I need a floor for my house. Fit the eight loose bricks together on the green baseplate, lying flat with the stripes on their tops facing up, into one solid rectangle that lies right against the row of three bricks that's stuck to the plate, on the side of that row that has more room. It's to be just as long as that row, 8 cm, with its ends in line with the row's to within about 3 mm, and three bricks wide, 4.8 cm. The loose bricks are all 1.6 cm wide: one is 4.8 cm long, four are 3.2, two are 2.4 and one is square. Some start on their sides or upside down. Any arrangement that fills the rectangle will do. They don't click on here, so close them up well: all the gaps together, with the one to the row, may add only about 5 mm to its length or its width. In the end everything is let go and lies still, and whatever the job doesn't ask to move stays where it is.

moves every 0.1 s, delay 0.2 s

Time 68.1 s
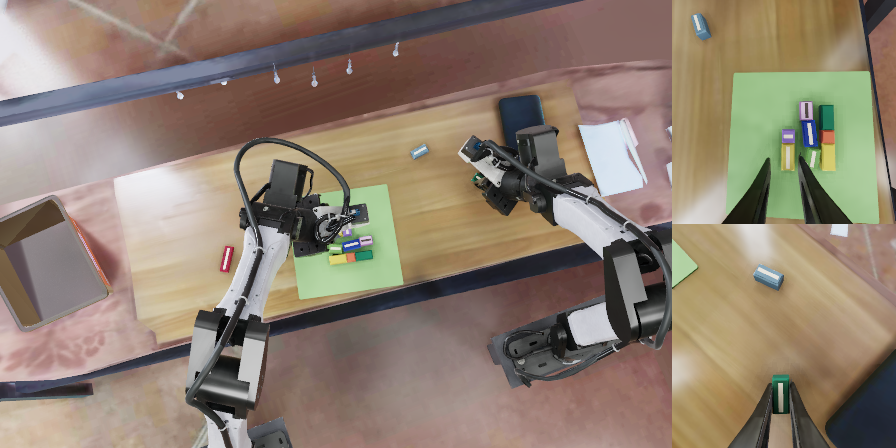C578 R565821339458585533558496582015 L497818316552585513517505402028

R458476494500484501500 L427488490497446500500
R444482490499478501500 L423487488499441499500
R429489481499472501500 L420488486500440498500
R422493477500469501500 L418489484500440498500
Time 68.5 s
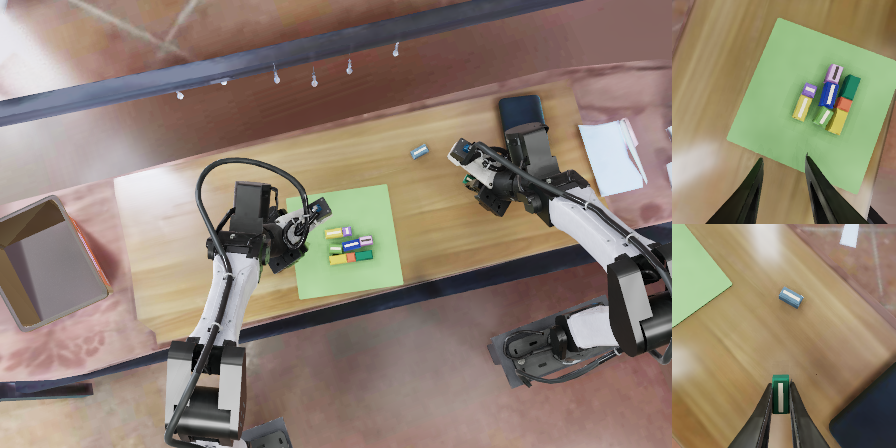C578 R557816335455585527548498588015 L479817312541586530556502417040

R417491477503467503500 L425490485501446498500
R416489477504467504500 L432490486502451499500
R423490479503470503500 L449492491503463499500
R430491481502473503500 L461494494503473500500
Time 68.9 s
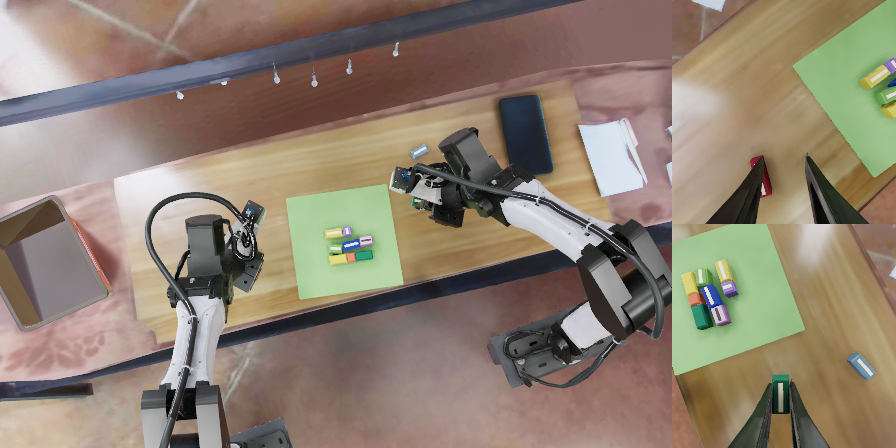C578 R533817325450586507514500599015 L455817306520586547591502459040

R446494489502482503500 L480504496501485500500
R459496494501488503500 L493513497499493500500
R480505496500494501500 L501515498500499500500
R493512496499498500500 L504517498499501499500
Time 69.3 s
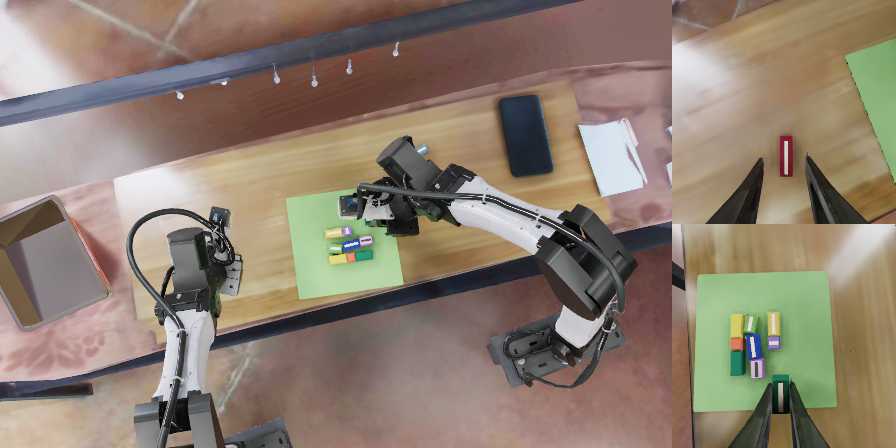C578 R514817318450586493487500599015 L446819304509586551598501480040

R497513498 L503513498500502499500
R498514498 L504509500
R497514496499498500500 L503508497499502499500
R494513495 L502508494497501499500
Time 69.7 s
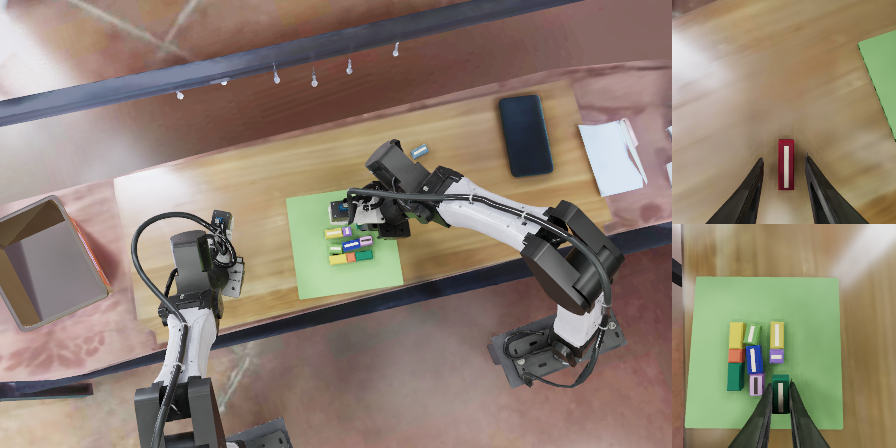C578 R511820317450586492484500599015 L447825304509586550598501480040

R493510494 L502509493496501499500
R494510494499498501500 L502511493496501499500
R499511496499499498500 L502511493496501499500
R504514497498500496500 L502511493496501499500
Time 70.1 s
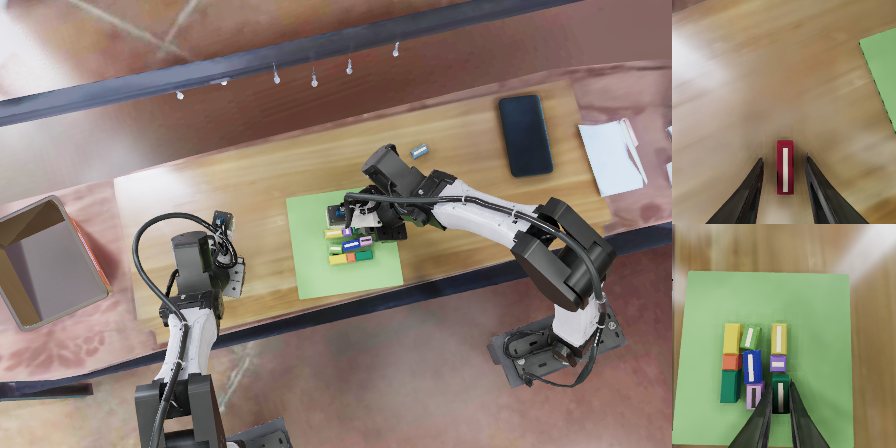C578 R510824316450586491483500598015 L447826304510586550598500480040

R504514497498500496500 L502511492496501499500
R505516497498500495500 L502511493496501499500
R505516497498500495500 L502511492496501499500
R504515497498500496500 L502511492496501499500
R504515497498500496500 L502511492496501500500
R505516497498500495500 L502511492496501500500
R505515497498500495500 L502511492496501500500
R504515497498500496500 L502511492496501500500
R504515497498500496500 L502511492496501500500
R505516497498500495500 L501511492496501500500
R503509498499500497514 L502511492496501500500
R501501499501500499500 L502511492496501500500
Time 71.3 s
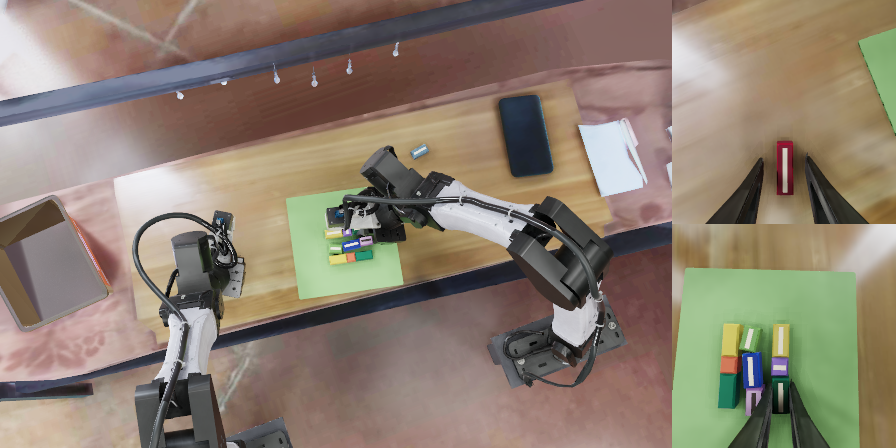C578 R509825316451586491482501598015 L447826304510586550598500480040

R501501500 L502511492496501500500
R502501501501501498493 L501511492496501499500
R497487503503500502493 L502511492496501499500
R492473505505500507500 L502511492496501500500
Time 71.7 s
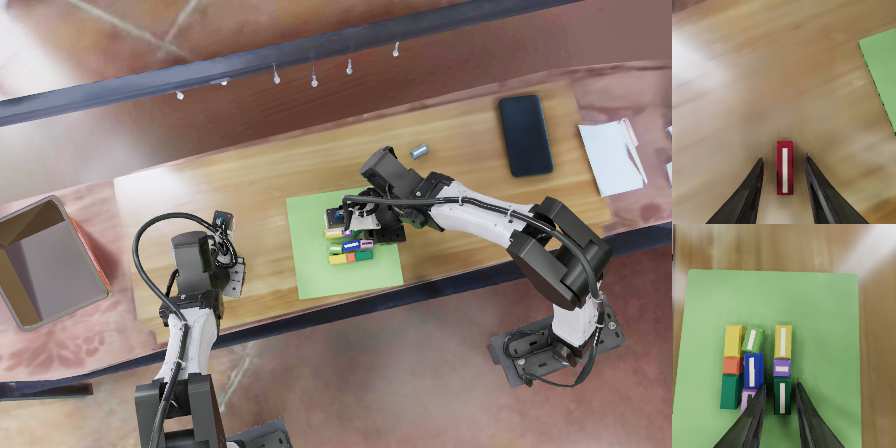C578 R509825315450586490482501598026 L447826304510586550598500480040

R491465506507500508500 L501511492496500500500
R490458506508500510500 L501511492496500500500
R489461500499503516540 L501511492496501500500
R489468492489505521540 L501511492496500500500
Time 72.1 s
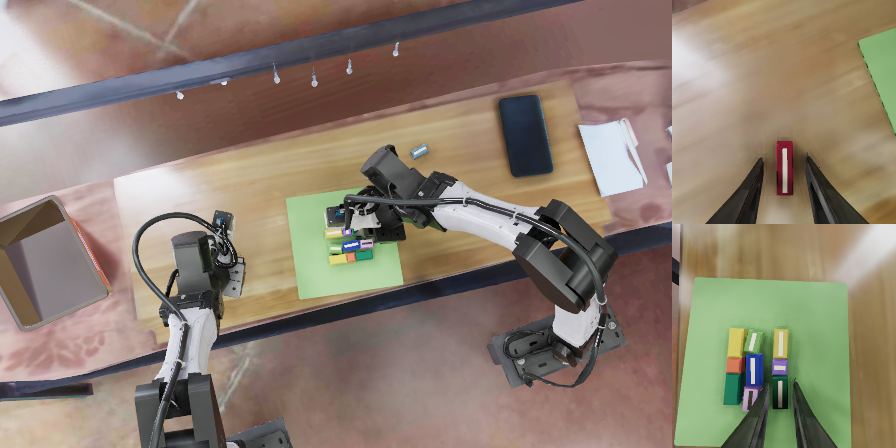C578 R508821316448585492482498598021 L447826304510586550598500480040

R482488474481503527540 L502511492496500500500
R476504462478500531532 L501511492496500500500
R479510464481499528520 L501511492496500500500
R485517470484498521505 L501511492496500500500
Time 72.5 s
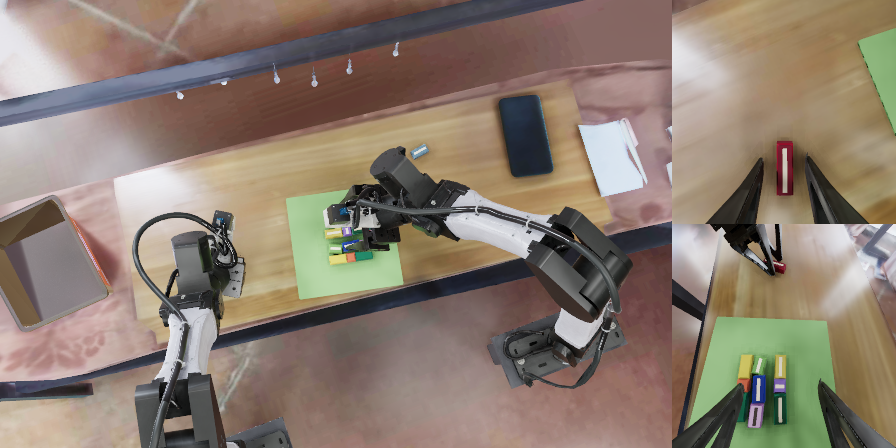C578 R501814314427568492484494599080 L447826304510586550598500480040

R494521480488499510500 L501511492496500500500
R500520489492500502500 L501511492496500499500
R501518495496500500500 L501511492496500500500
R499516497499499501500 L501511492496500500500
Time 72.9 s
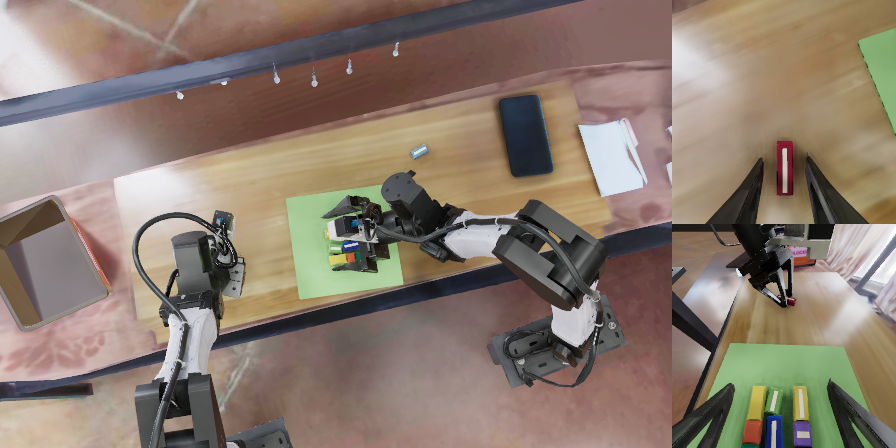C578 R496819307413547485483499599091 L447826304510586550598500480040

R500516497 L501511492495500500500
R501516497499499499500 L501511492495500500500
R502516498499500497500 L501511492496500500500
R504518500499502495500 L501511492496500500500
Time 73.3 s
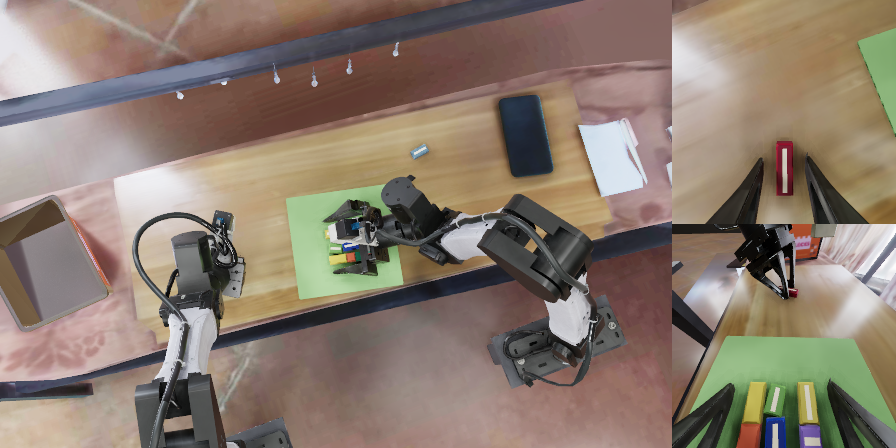C578 R496824307413546485483499598091 L447826304510586550598500480040

R505522499498502494500 L501511492496500500500
R506526498497502494500 L501511492496500500500
R506526498498502494500 L501511492495500500500
R507525499498502493500 L501511492496500500500
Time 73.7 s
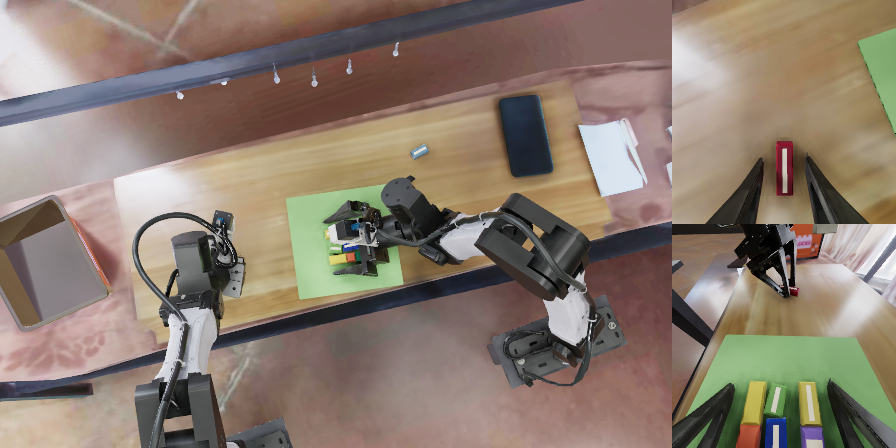C578 R496824307412546484482499598091 L447826304510586550598500480040

R507525499498502492500 L501511492496500500500
R507524499498502493500 L501511492496500500500
R507524500498502493500 L501511492496500500500
R507524499498502493500 L501511492495500500500
R507524500499502493500 L501511492496500500500
R507524500499503493500 L501511492496500500500
R504515502500503495496 L501511492495500500500
R503507503501502496500 L501511492496500500500
R503507503501503496485 L501511492496500500500
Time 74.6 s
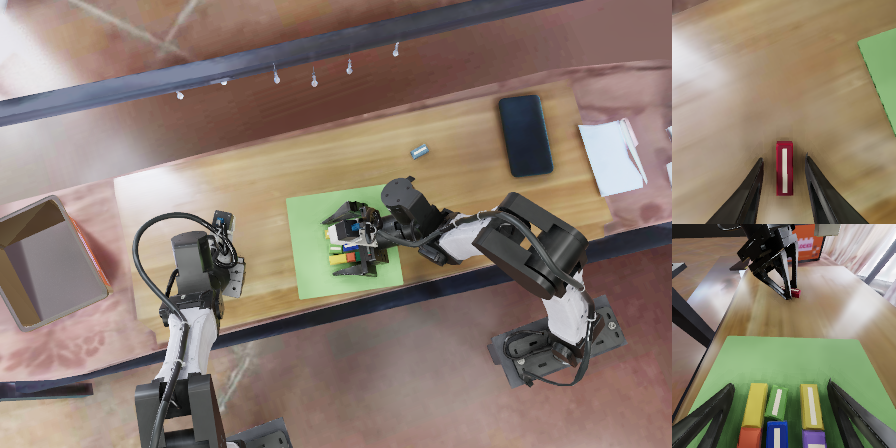C578 R495825306412545483481500598091 L447826304510586550598500480040

R502506505502503497487 L501511492495500500500
R502506505502503497476 L501511492495500500500
R503506506502504496482 L501511492496500500500
R502506506502504496474 L501511492496500500500
